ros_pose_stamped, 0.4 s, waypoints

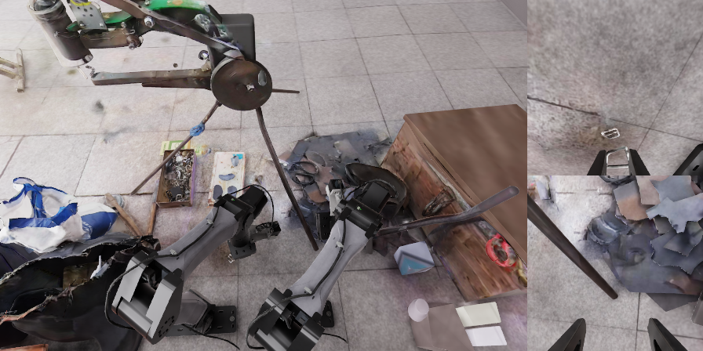R 202 -233 162, 41 9 -91, 4 -100 -8, 56. L 176 13 76, -2 0 -100, -96 -28 2, 20. Camera -108 -50 901, 55 -1 -84, -5 -100 -2
right_pose: {position: {x: 0.2023, y: -0.2328, z: 0.1623}, orientation: {x: -0.976, y: -0.011, z: -0.212, w: 0.046}}
right_gripper: {position: 0.0561}
left_pose: {position: {x: 0.1762, y: 0.0132, z: 0.0758}, orientation: {x: 0.800, y: -0.600, z: -0.006, w: 0.005}}
left_gripper: {position: 0.0201}

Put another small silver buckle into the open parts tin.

right_pose: {position: {x: 0.2029, y: -0.2324, z: 0.1628}, orientation: {x: -0.977, y: -0.010, z: -0.209, w: 0.046}}
right_gripper: {position: 0.0551}
left_pose: {position: {x: 0.1764, y: 0.0157, z: 0.1309}, orientation: {x: 0.799, y: -0.601, z: -0.003, w: 0.000}}
left_gripper: {position: 0.0156}
